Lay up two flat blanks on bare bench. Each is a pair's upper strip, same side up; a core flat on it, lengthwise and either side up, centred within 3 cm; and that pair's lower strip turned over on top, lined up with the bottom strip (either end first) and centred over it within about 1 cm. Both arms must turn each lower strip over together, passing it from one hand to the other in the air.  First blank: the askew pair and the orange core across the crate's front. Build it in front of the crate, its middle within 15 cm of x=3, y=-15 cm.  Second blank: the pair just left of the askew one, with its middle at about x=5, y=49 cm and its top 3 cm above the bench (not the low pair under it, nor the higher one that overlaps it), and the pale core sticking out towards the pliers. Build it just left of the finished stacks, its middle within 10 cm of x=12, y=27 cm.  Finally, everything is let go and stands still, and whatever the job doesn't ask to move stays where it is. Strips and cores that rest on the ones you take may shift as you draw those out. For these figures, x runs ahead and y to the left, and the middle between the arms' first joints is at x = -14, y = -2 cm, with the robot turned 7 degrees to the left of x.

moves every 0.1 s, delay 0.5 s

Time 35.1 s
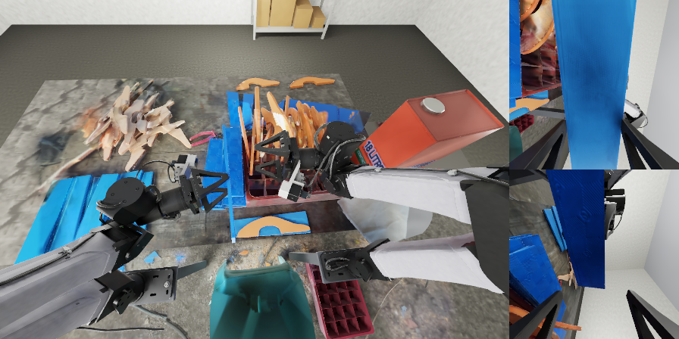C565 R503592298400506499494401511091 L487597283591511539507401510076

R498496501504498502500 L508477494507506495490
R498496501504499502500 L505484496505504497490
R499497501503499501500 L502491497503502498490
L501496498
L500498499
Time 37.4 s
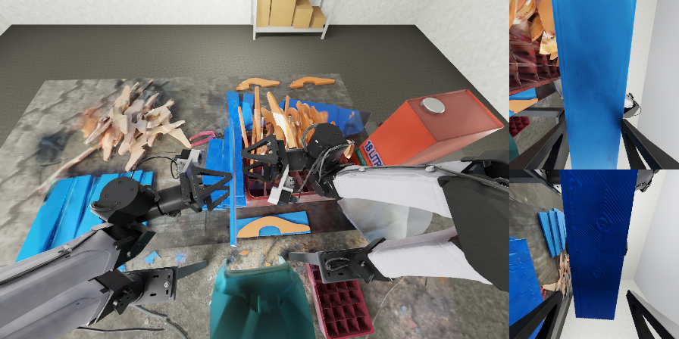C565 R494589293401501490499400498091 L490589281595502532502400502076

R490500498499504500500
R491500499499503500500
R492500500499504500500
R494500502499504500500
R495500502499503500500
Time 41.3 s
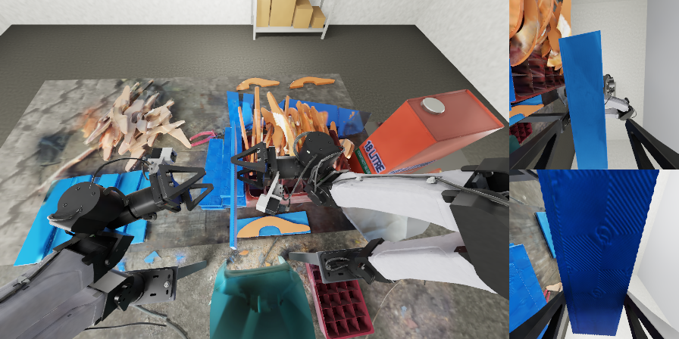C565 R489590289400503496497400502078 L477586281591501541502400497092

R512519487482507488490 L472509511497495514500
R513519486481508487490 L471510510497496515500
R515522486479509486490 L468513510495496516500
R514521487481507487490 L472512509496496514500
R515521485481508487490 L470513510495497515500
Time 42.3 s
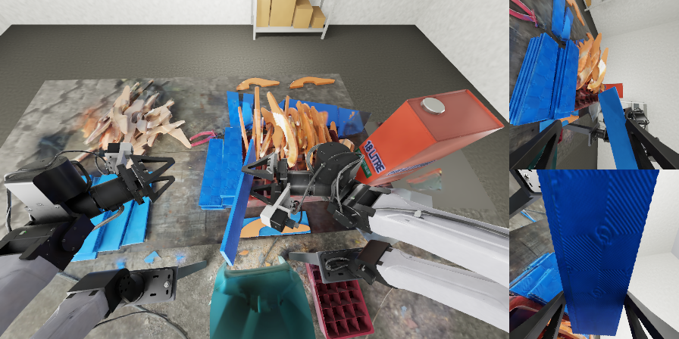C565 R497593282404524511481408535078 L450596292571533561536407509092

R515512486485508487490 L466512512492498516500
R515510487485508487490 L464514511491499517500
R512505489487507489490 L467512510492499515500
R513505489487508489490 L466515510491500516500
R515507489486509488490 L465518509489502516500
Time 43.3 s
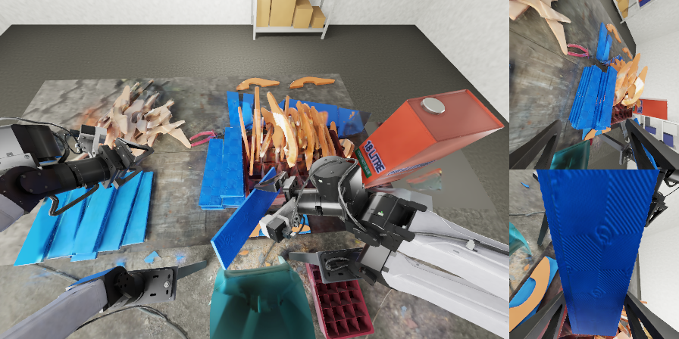C565 R506604274418555516467433567078 L426604303546564562566429525092

R514514493488509486490 L469528503486505514500
R513513494489508488490 L472525504488505512500
R513514494489508487490 L471528503486506512500
R514515494488509486490 L469530502485507513500
R512512494489508487490 L472526502487506510500
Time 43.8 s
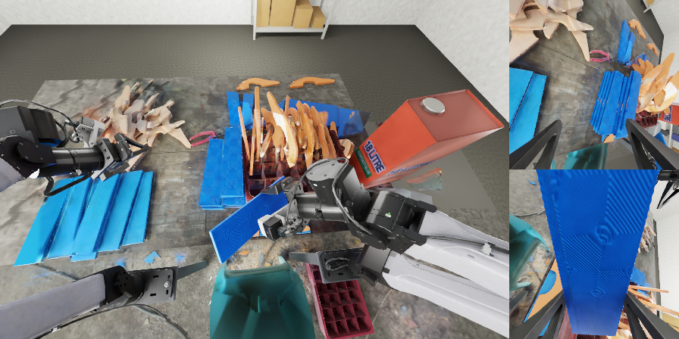C565 R511608271430569516467448579078 L413612309532579552580448530092

R513513494489508486490 L470530500485507510500
R515514493489509485490 L468531500484508511500
R513512493491508486490 L472528500485508509500
R515514492490508485490 L472531499484509509500
R517515492490508483490 L470532497482510509500
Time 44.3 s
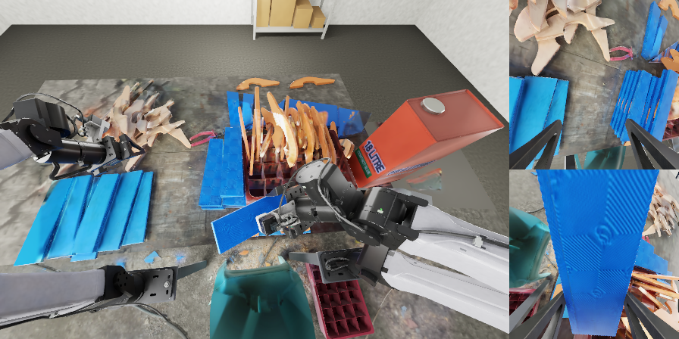C565 R515615270443581514469463588078 L403621313520589540589467530092

R515512493491507485490 L473529497484508507500
R517513492491508484490 L472532494482509507500
R518514491491508483490 L471533493480511507500
R516512492492507484490 L474530494482510505500
R518516491492508482490 L474532491481510504500
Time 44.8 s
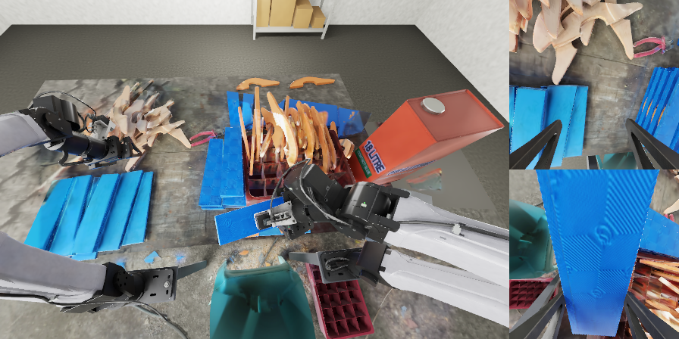C565 R519621269459590511474477594078 L393630318509596528596484524092

R521518491492508480490 L475532487480510504500
R521528492492508479490 L477528488481509503500
R521535492492508480490 L483525485483507502500
R518540494494505485490 L491518480486504499500
R513542495496503491490 L496513480488502498500
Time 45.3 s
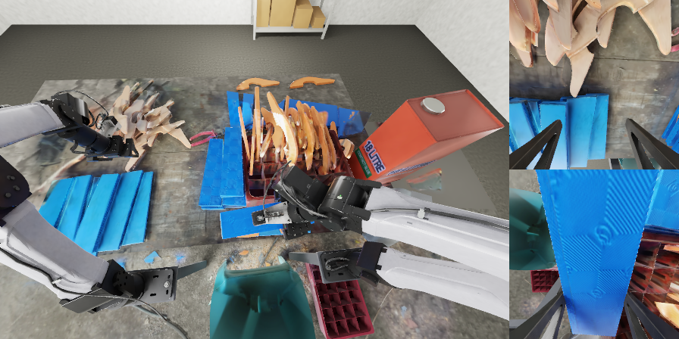C565 R523627268476597506480489597078 L382640323499599514599499514092

R510542496497502495490 L498511481490501497500
R507542497498501497490 L499511483491500496500
R504538499 L499512483491500496500
R503533500 L499512483491499496500
R503526500 L500511484492499496500
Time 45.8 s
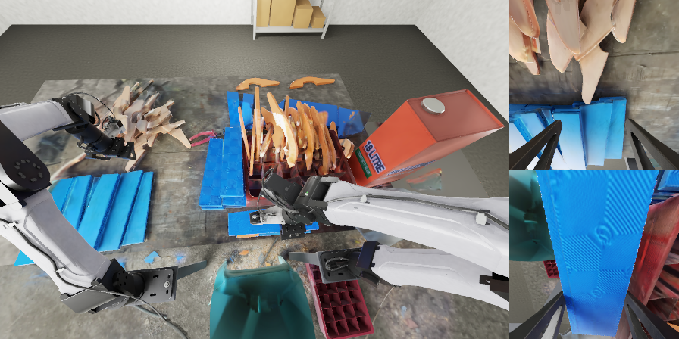C565 R527638267496600501487499599078 L376646325493600505600507505092

R504522499 L502506488494500497500
R506519498 L503502493496500498500
R509517496498499497490 L502499498
R510515495497499496490
R511513495497499496490
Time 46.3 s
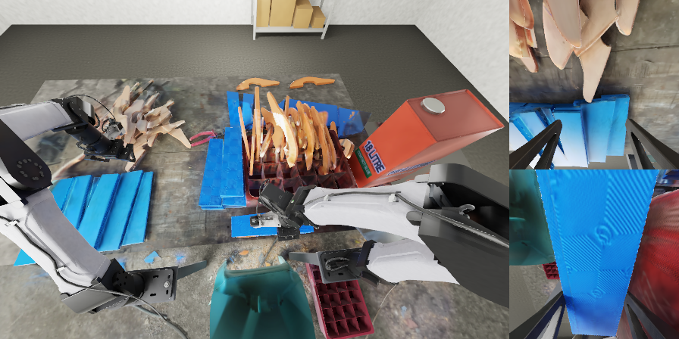C565 R528654267499600500489500599078 L375647323494600501600506504092

R512511494497499496490
R512511494497499496490
R513513493496499496490
R514511493496499495490
R514508492496500495490
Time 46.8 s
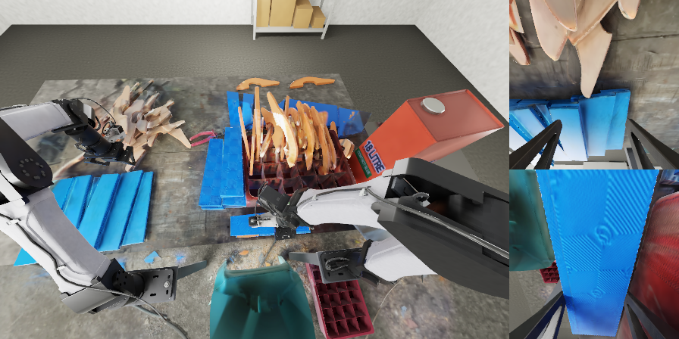C565 R527660268497600501489498599078 L375649320496600495600504504092

R514505492496500495490
R514505492496499495490
R514505492496499495490
R514505492496499495490
R513504493496500495490
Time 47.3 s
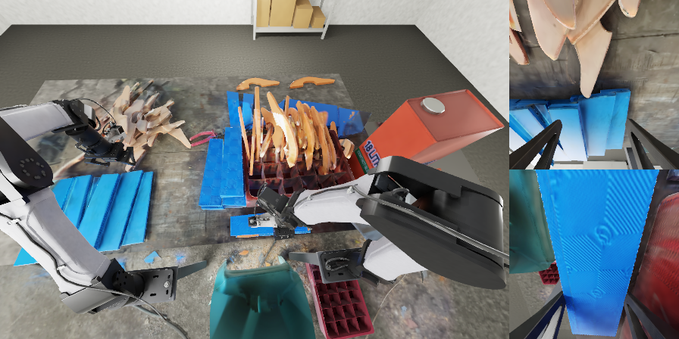C565 R526663269497600502489498599078 L375649320496600495600504504092

R510503494497499497490
R507501495498499497490
R506501495498499498490
R504500496
R503500497
R502500498
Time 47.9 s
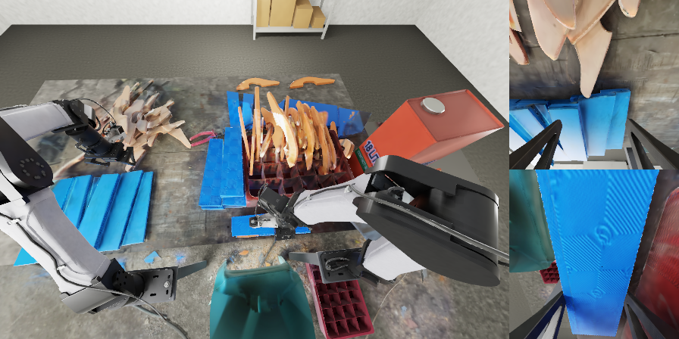C565 R528664268498600501489499599078 L375649320496600495600504504092

hold
hold
hold
hold
R499500500500500500514
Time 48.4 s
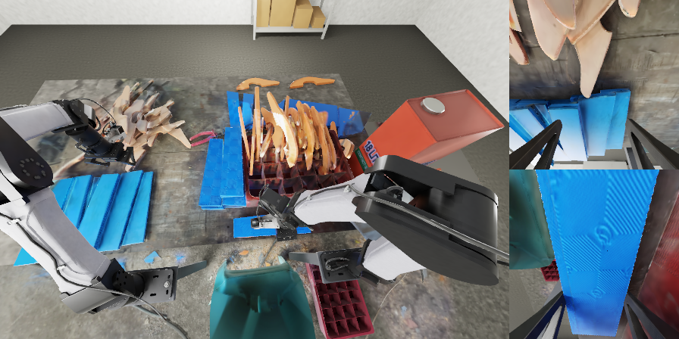C565 R529664267500600500489500599078 L375649320496600495600504504092

R499500500500500500514
R500500501500500500512
R500500501
R499500501
R499500500
R499494500 L499507501
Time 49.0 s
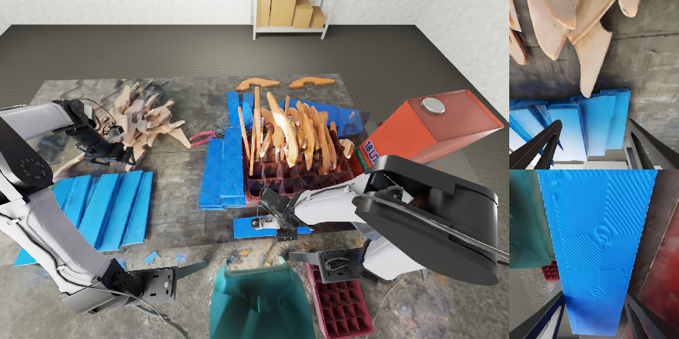C565 R530664267500600499488501599085 L375649320496600495600504504092

R499488500 L499515502
R498474500 L500524500498500499500
R495461501 L501528499498500499500
R492460504502500503500 L501523499
R492462503502500503500 L500516501500500500500
R495468501 L500512500500500500500
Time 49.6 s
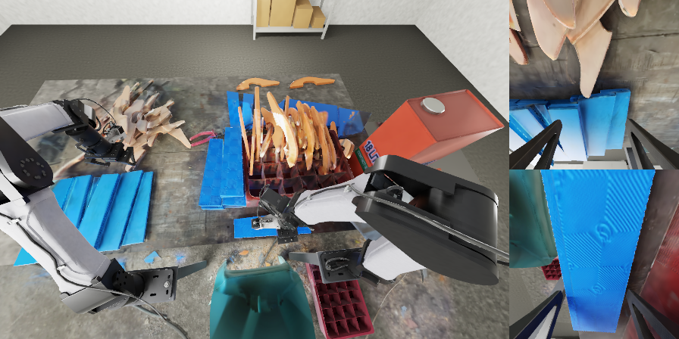C565 R530664267501600499488502599091 L375650320497600495600504504092

R497470499 L501513498
R494471501 L501513497498500499500
R493474502 L501511498
R493479502 L501508498
R493482502502501502500 L500506499
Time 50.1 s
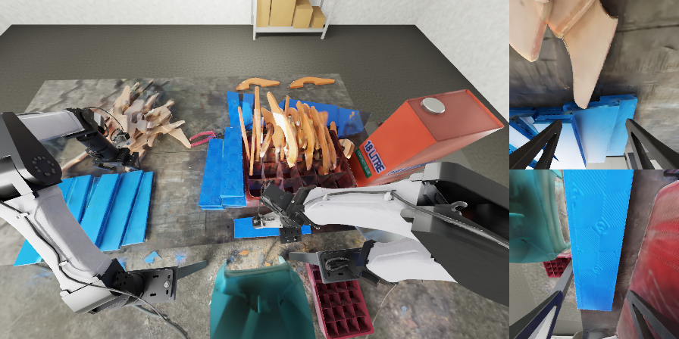C565 R531654266501600499488502599091 L375658319498600491600502504092

R492482502502501503500 L500505500
R491481503502501504500 L501507499500500500500
R489479504503501504500 L501509498
R489482504503501504500 L501508497
R489485504503501504500 L501508497499500500500
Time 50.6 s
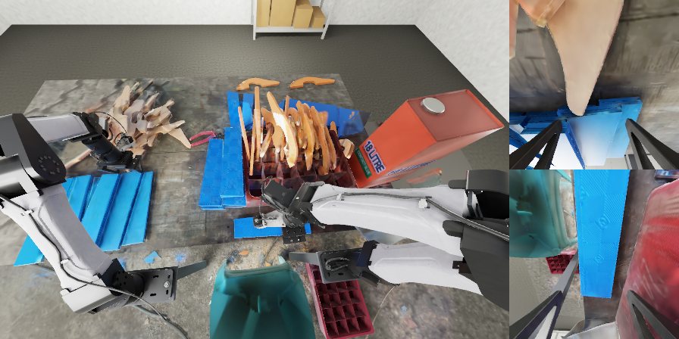C565 R532648266503600497488503599091 L376662317500599488600501504092

R490488503503501504500 L501507497
R490489504503501504500 L501506497
R489489504503501505500 L501506497
R489489504503501505500 L502505497
R489490504503501504500 L502505497
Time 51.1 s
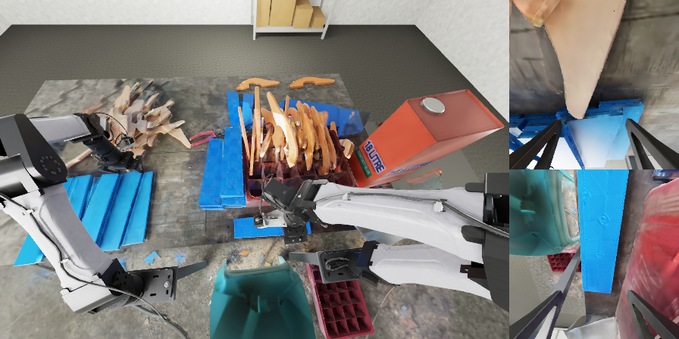C565 R532645266504600497488504599091 L376663317500599488600501504092

R492494503502500503500 L501505496
R497498501 L501505496
L501505496
L502504496
L501503497
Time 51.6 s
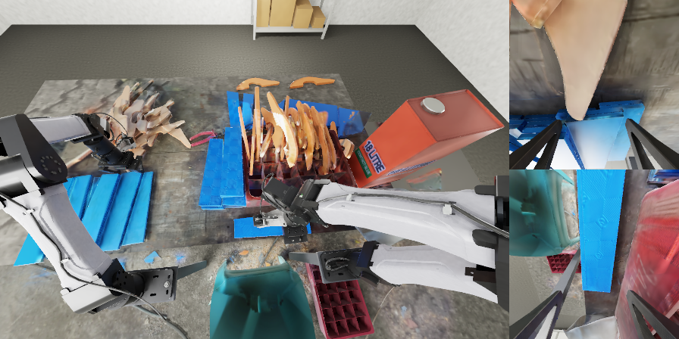C565 R531643266502600498489502599091 L376663318500599489600501504092

L501502498
hold
L501500498
hold
hold
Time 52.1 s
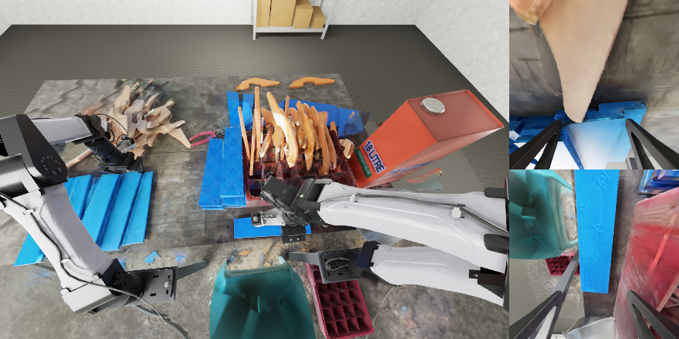C565 R529642267500600499489501599091 L376664317500599489600501504092

hold
L500500498
L500500498499499499464
L500500499499499499464
L501500499499500499476
L501500500499500499476
L501499500499500499476
L501499499
hold
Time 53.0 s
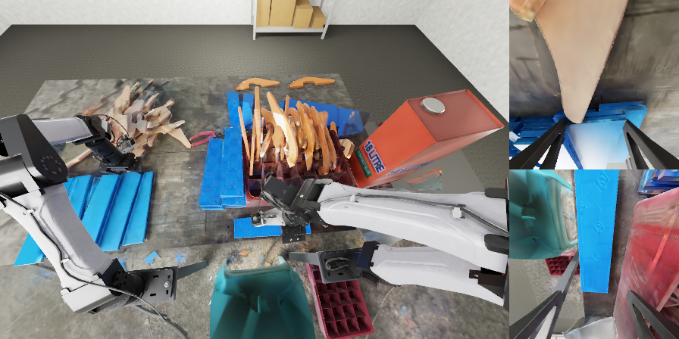C565 R529642267500600499489501599091 L376665317499599489600501504081

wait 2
L502499499
L503498499499500498490
L506498498500500496490
L510497498500500494490
L516495497500500493490
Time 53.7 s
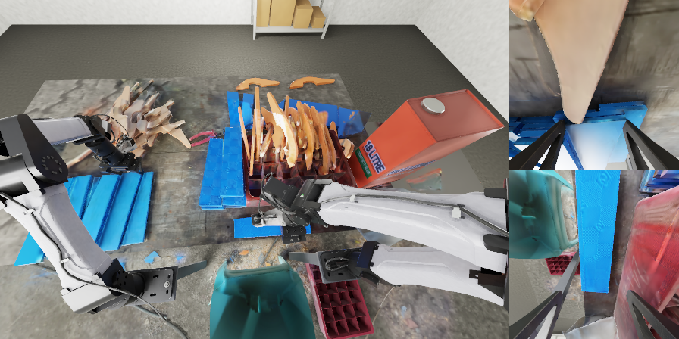C565 R530642266500600499489501599091 L376665317500599488600501504081

L522494496500500492490
L527486494500499493490
L532478491500499493490
L539469491500498493490
L540459495501496495490
L538458506503490498490
L537461515506485501490
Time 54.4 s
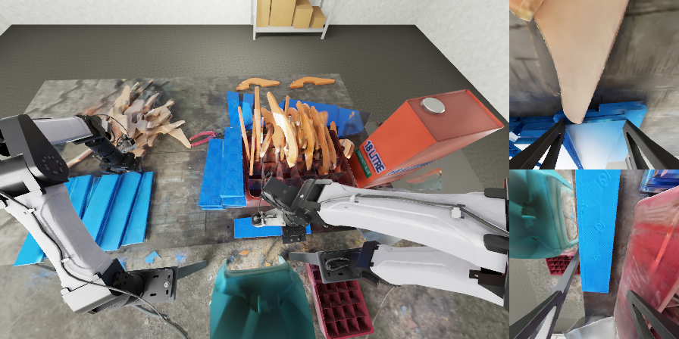C565 R530642266500600499489501599091 L376665317500599488600501504081

L541472521506479503490
L544481523505476504490
L533484518505480503490
L531491518506481502490
L529497519506481502490
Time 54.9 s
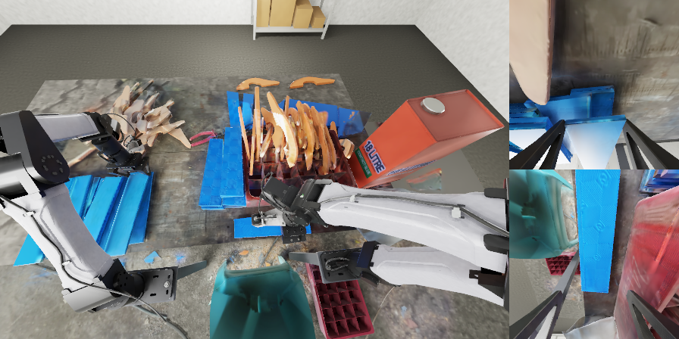C565 R530642266500600499489501599091 L389659314505598483600497508081

L523498518506485501490
L521506517507490501490
L519514517507493500490
L517519516507495500490
L514517513506496499490
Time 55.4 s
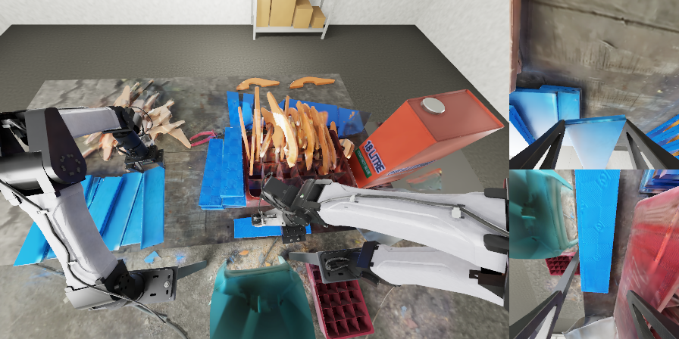C565 R529642266500600499489501599091 L403658319503599483596502529081

L511515512506498499490
L509512512507499499490
L508512511507499498490
L508511510506500498490
L508511511506500498490
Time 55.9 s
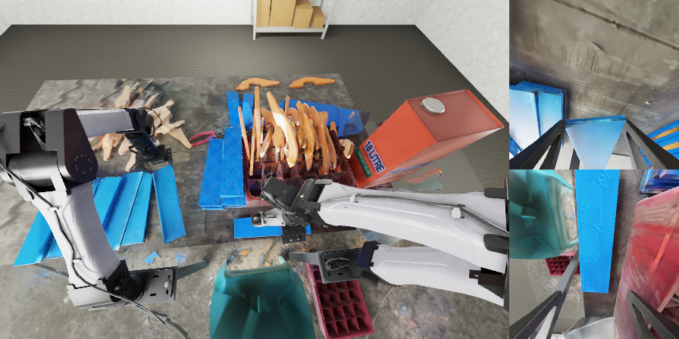C565 R529642266500600499489501599091 L408661321502599484592505539081

L508508511506500498490
L508507511507500498490
L508507511507500498490
L507506510506500498490
L507504510506501498490
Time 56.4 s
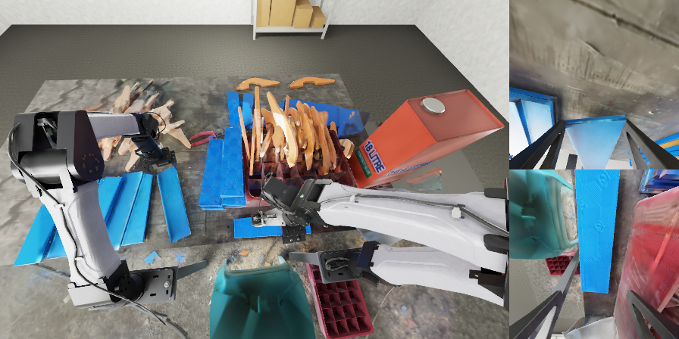C565 R529642266500600499489501599091 L410666321502599484591505541081

L507502510506501498490
L507501511506501498490
L507500510506501498490
L507500510506501498490
L506500508505500498490
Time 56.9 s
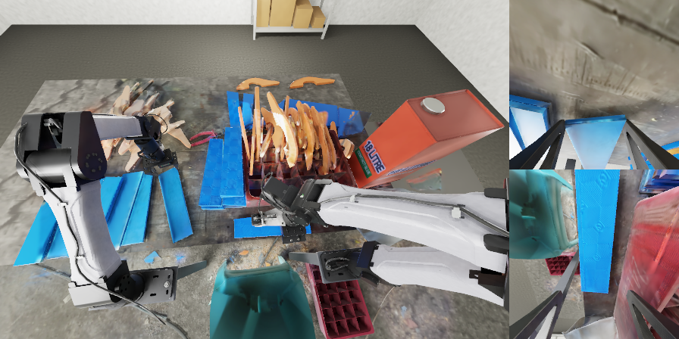C565 R529642266500600499489501599091 L410669321502599484591505541081

L503498508504500499490
L501496507503500500490
L500496505
L500496503
L500496503
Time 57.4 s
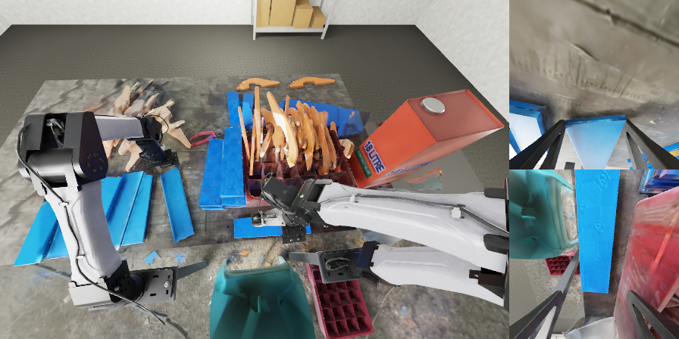C565 R529642266500600499489501599091 L412670322502599486591503541081

L500496503
L500496502
L500496502
L499496502
L498496502
L498496502
L498496502
L498496502
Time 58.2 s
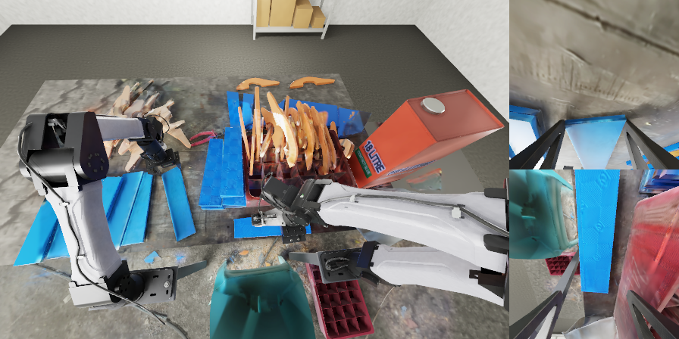C565 R529642266500600499489501599091 L412670323503599488591502541081

L498496502501500500514
L498497502501500500512
L498498501501500500510
hold
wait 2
L500497500
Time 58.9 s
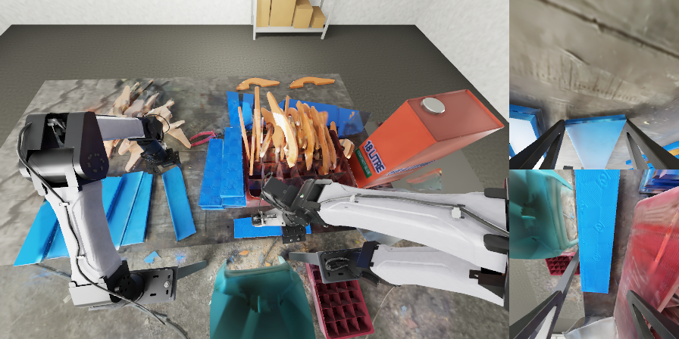C565 R529642266500600499489501599091 L413670324503599489591502540086

L500492501
L500482507502499501500
L500473512504498501500
L500465521508496503500
L500461528511494505500
L501466536515492506500
L503473542518492507500
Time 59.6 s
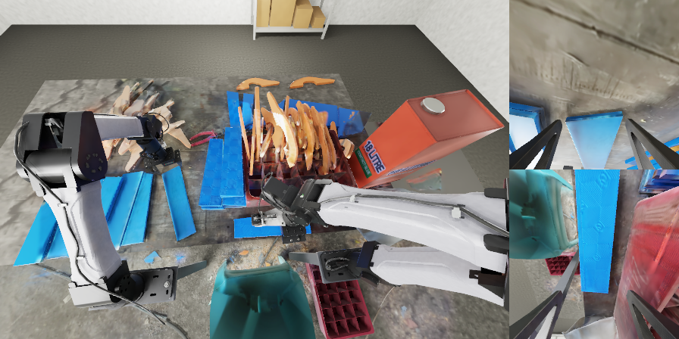C565 R529642266500600499489501599091 L413668324503599490591501540091

L502485534514493507500
L500491540516493508462
L499492549519492509462
L498492546518493508481
L499494549519492508500
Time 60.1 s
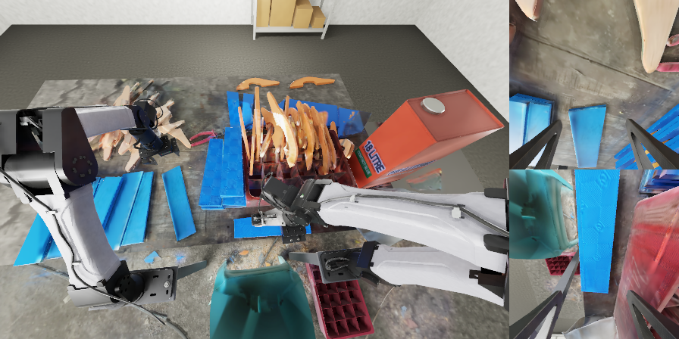C565 R529642266500600499489501599091 L413656332501600503589498545091

L499498546517492508500
L498501545516492508500
L498505536513494507500
L498512529510495506500
L497517524508495505500
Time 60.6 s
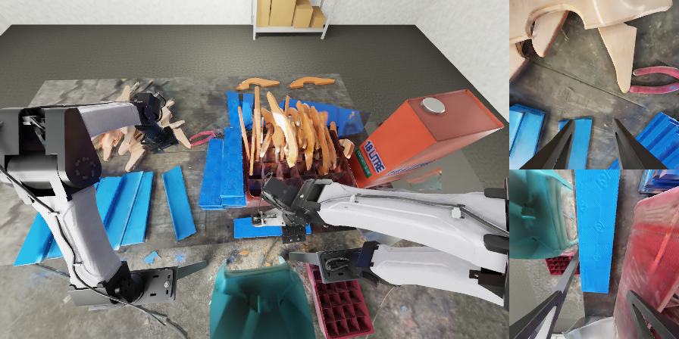C565 R529642266500600499489501599091 L414653343494598518586496551054

L497517524507495505500
L498515524507496505500
L499512524507496505500
L499512521507496505500
L499513520506496505500
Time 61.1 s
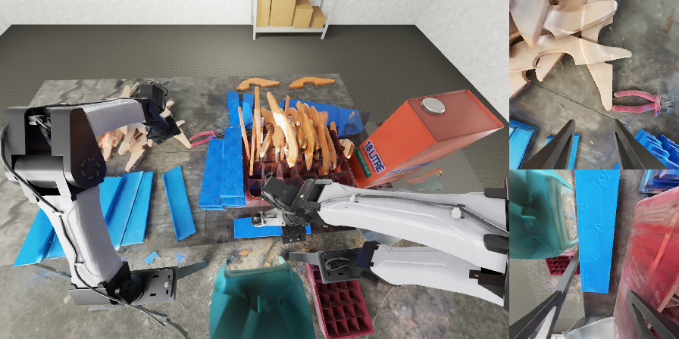C565 R529642266500600499489501599091 L415648355487593533583492555054

L498514519506497505500
L498514519506497504500
L498514516505497504500
L498513514504497503500
L499513512503498503500
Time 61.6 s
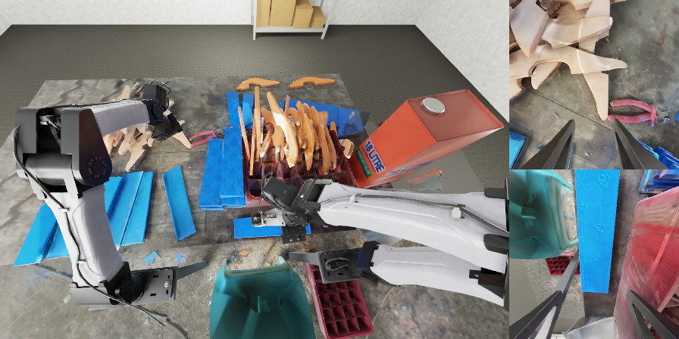C565 R529642266500600499489501599091 L415649359484591538582490557054

L499514511503498503500
L499514511503498503500
L499514511502498503500
L499513508501499503500
L499508505
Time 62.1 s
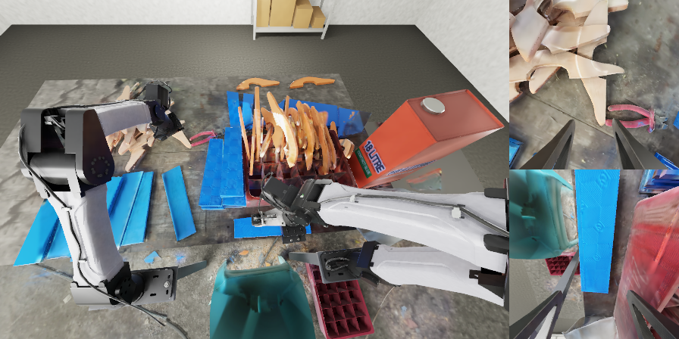C565 R529642266500600499489501599091 L415649361482590541581490558054

L498501503
L498498502
L499498502
hold
hold
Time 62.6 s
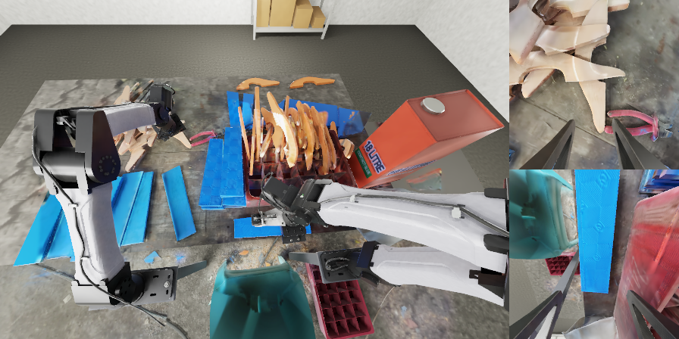C565 R529642266500600499489501599091 L415652364480589541581491559054

hold
L500501498
L500502498
L502509500
L504517502500500499500
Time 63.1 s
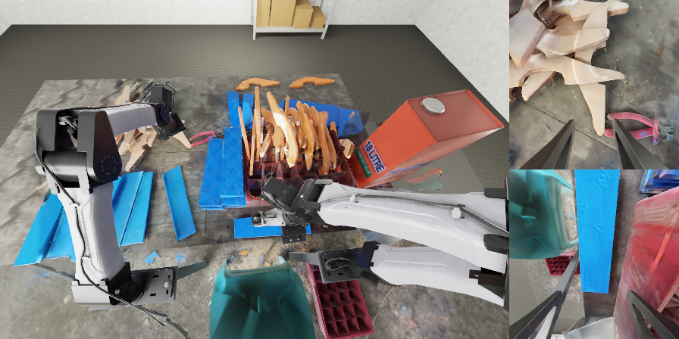C565 R529642266500600499489501599091 L414652365479588543580491559054

L505526505
L506529506
L506523507
L505516507
L504510508503500499500
L503508508503499500500
L502508507
L502509505
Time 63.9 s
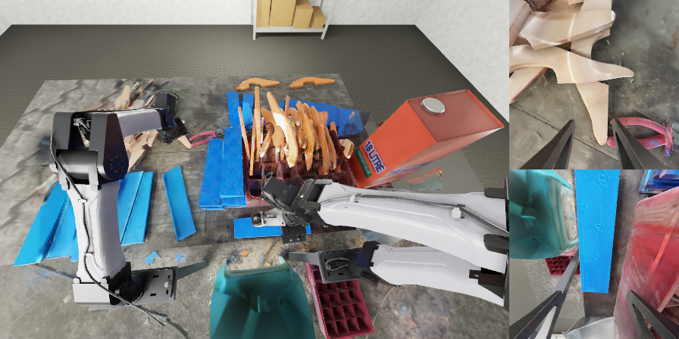C565 R529642266500600499489501599091 L415660365479589541580492559054

L501509504
L500509503
L500507503
L499506503
L499503503
